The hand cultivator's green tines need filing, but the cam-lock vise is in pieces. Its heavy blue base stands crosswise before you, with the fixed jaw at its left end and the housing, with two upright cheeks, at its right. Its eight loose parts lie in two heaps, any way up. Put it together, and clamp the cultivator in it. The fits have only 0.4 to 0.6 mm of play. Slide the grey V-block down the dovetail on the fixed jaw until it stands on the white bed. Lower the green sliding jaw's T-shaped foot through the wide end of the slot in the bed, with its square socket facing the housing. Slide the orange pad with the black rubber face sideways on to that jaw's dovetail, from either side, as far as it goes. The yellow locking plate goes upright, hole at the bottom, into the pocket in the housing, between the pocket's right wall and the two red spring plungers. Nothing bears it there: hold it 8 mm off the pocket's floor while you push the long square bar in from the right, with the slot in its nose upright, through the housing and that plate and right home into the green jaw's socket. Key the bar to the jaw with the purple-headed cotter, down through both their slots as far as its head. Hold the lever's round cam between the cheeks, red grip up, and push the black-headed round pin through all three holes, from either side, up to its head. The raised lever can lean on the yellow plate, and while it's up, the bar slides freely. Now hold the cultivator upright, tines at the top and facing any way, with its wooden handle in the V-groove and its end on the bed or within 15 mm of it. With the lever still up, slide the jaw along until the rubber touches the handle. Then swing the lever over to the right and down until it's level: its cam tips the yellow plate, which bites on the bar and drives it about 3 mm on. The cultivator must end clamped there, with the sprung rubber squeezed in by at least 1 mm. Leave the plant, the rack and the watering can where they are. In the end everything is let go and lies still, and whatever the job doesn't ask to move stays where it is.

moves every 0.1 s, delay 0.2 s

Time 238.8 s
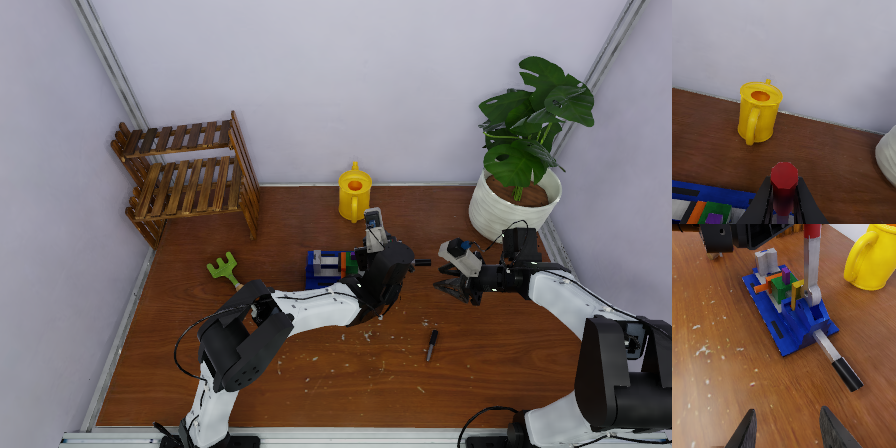C551 R554691363424554536543500590044 L522665385504513599595468500015

L496564509489500517490
L500587511484500524490
L502580510485501523490
L503560505488502518490
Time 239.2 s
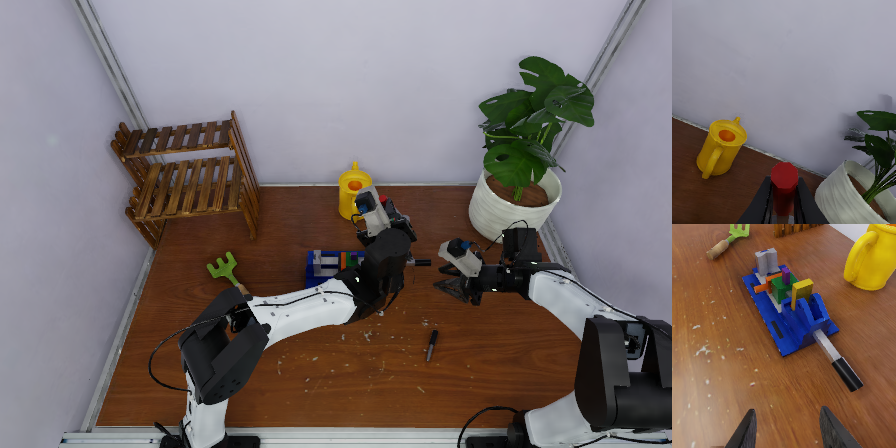C551 R554691363424554536543500590044 L522650384506502600588452496015

L503536501492502513490
L502517499495502508490
L501507499497501504490
L501504500
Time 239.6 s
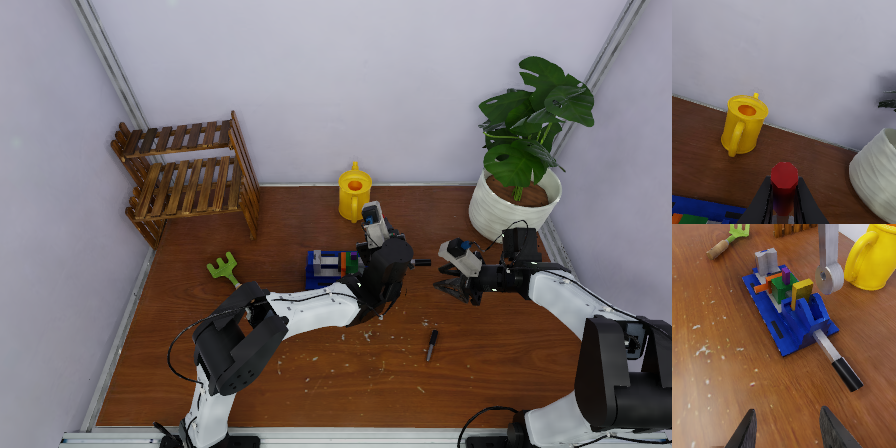C551 R554691363424554536543500590044 L523667385506513599594466499015

hold
hold
L500498501
L500497501
